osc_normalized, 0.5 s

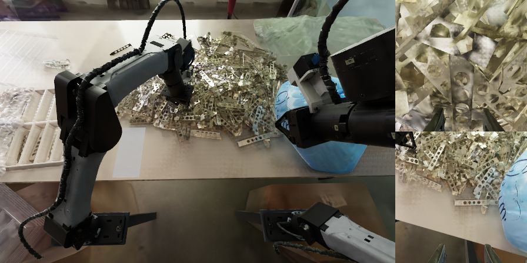R 217 -207 261, 47 13 -87, 27 -96 0, 40. L 419 44 43, 0 -13 -99, -36 -92 12, 41. Camera 54 -7 568, 42 -1 -91, -2 -100 0

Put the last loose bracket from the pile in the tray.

[0.000, 0.000, 0.000, 0.000, 0.000, 0.000, 0.13, -0.001, 0.004, 0.018, 0.000, 0.000, 0.000, 0.88]
